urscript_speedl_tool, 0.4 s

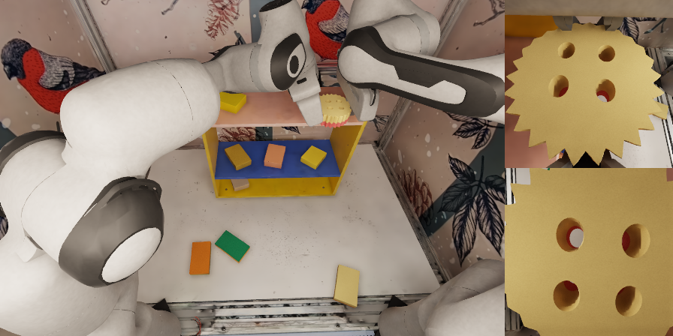R 263 415 555, 11 99 1, -5 -1 100, 0. L 156 417 549, 40 92 2, 6 0 -100, 0. Camera 894, -1 77 64, 100 1 0

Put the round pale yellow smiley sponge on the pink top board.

speedl(in_tool([-0.021, 0.128, 0.022, 0.00, -0.01, 0.04]), a=5) # right
rq_move(255) # right
speedl(in_tool([0.013, -0.132, 0.028, -0.03, 0.00, 0.05]), a=5) # left
rq_move(255) # left
